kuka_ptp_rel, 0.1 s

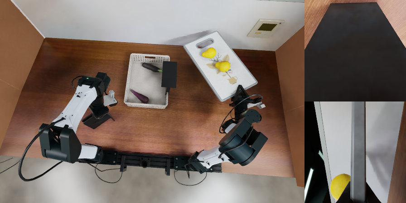R joints -43 103 30 75 -41 93, 377 -446 194, 100 -3 3, 3 2 -100, 10. L joints -7 88 66 -82 -12 39, 207 258 141, -21 23 -95, -74 -67 1, 50. Camera 6 -33 945, 33 2 -94, 7 -100 0

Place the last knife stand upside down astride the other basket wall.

R: GRIP(0.0)
L: GRIP(45.0)
